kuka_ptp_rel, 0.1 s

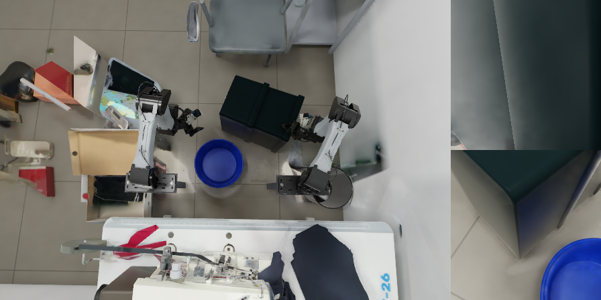R joints 173 168 59 51 40 44, -337 -157 470, -31 69 -66, 90 44 4, 88. L joints 154 177 70 27 -48 10, -323 328 420, -42 -62 -67, 34 58 -75, 50. Camera 18 -6 1705, -16 0 -99, -2 100 0

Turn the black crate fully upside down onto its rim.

R: GRIP(89.3)
L: PTP_REL {A1 -0.06, A2 0.05, A3 0.04, A4 -0.06, A5 -0.20, A6 -0.10}
L: GRIP(46.3)
